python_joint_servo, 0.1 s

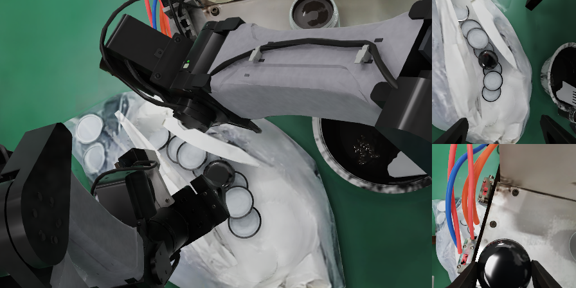R joints 48 117 83 -29 26 38, 371 77 366, 58 1 -81, 6 -100 3, 59. L joints -4 118 15 43 14 -21, 256 178 201, 45 -27 -85, 14 -92 36, 81. Camera 18 -5 1013, 36 15 -92, -24 -94 -25
right.servo_j([0.843, 2.046, 1.445, -0.500, 0.455, 0.656])
right.gripper.move(0.059)
left.servo_j([-0.065, 2.068, 0.257, 0.759, 0.240, -0.374])
left.gripper.move(0.081)

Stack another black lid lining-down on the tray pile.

right.servo_j([0.843, 2.065, 1.434, -0.483, 0.409, 0.645])
right.gripper.move(0.052)
left.gripper.move(0.082)
